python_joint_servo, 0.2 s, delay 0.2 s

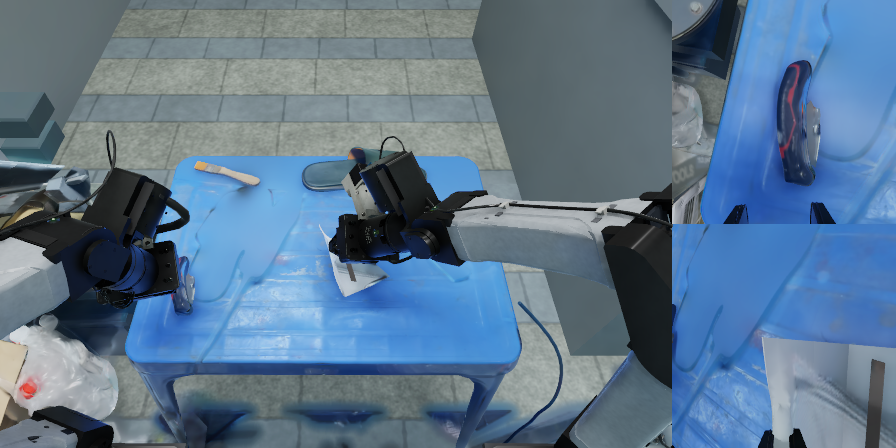R joints 39 99 57 -8 -15 32, 315 -2 88, 32 59 -74, 30 -80 -52, 8. L joints -19 66 43 -47 -13 -30, 244 265 107, 40 10 -91, 24 -97 -1, 32. Camera -85 -1 692, 59 0 -81, 0 -100 0
right.servo_j([0.679, 1.735, 1.002, -0.137, -0.262, 0.565])
right.gripper.move(0.008)
left.servo_j([-0.332, 1.149, 0.757, -0.818, -0.226, -0.531])
left.gripper.move(0.032)

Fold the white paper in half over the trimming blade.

right.servo_j([0.631, 1.710, 0.905, -0.070, -0.342, 0.602])
right.gripper.move(0.002)
